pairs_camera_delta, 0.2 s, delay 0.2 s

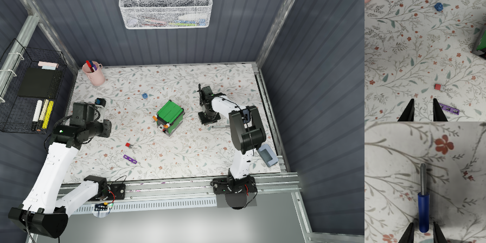R 134 4 1067, -3 38 92, 96 -26 13, 24. L -321 14 844, 9 -11 99, 99 15 -7, 22. Camera 965, 0 -46 -89

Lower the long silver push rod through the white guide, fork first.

R: position x=+12 y=-16 z=-34 rotation rx=-0.6 ry=-2.6 rz=-8.6 grip=+5 | L: position x=+0 y=+0 z=+0 rotation rx=+0.0 ry=+0.0 rz=+0.1 grip=+1
